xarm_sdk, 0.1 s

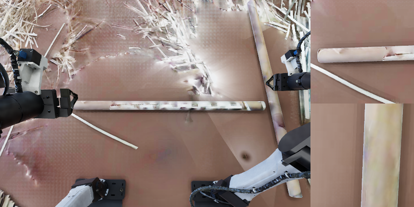R 422 -490 82, 37 3 -93, 6 -100 -1, 65. L 278 269 312, 49 -1 -87, -3 -100 0, 93. Camera 137 -8 713, 29 3 -96, 1 -100 -3
right.set_servo_cartesian([421.8, -490.3, 81.6, -179.3, -21.5, 3.3])
right.set_gripper_position(594)
left.set_servo_cartesian([277.7, 268.6, 312.1, -179.8, -29.2, -1.6])
left.set_gripper_position(850)

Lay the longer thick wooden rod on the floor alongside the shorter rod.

right.set_servo_cartesian([421.6, -503.0, 78.2, -179.7, -21.0, 1.1])
right.set_gripper_position(598)
left.set_servo_cartesian([277.6, 268.5, 312.2, -179.8, -29.2, -1.6])
